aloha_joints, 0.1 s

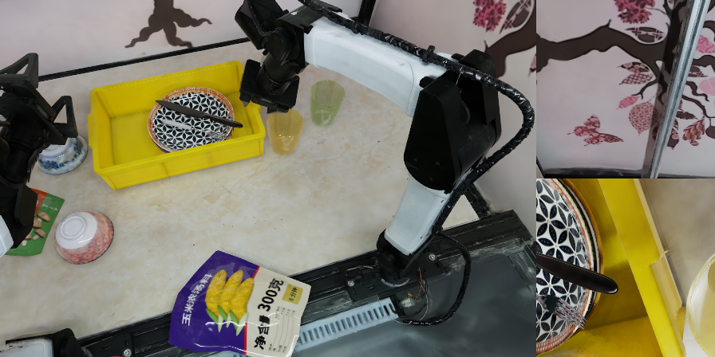R joints 24 98 87 -56 -4 49, 360 -134 165, 31 21 -93, -37 -87 -32, 45. L joints -8 73 37 37 12 -92, 405 214 280, 94 -34 3, -1 4 100, 91. Camera -112 -12 711, 48 -15 -87, -29 -96 0
[-0.145, 1.270, 0.647, 0.647, 0.217, -1.612, 0.99, 0.426, 1.711, 1.513, -0.980, -0.067, 0.863, 0.49]

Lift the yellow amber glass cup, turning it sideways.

[-0.145, 1.270, 0.647, 0.647, 0.217, -1.612, 1.00, 0.391, 1.629, 1.465, -0.987, -0.027, 1.092, 0.50]
